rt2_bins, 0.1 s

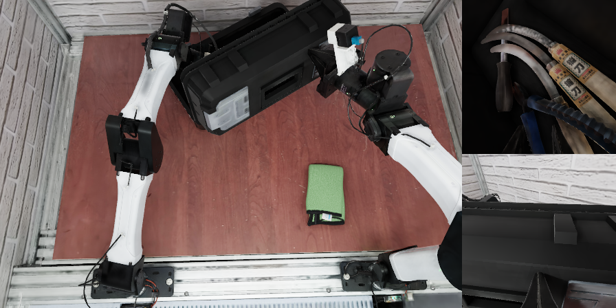R 461 -132 283, 77 61 -19, 62 -79 -2, 0. L 568 85 70, 22 -59 -77, -90 19 -40, 29. Camera 10 50 915, 33 1 -94, -3 -100 -2

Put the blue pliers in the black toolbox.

0 128 128 128 128 128 128 255 129 130 135 123 128 131 174
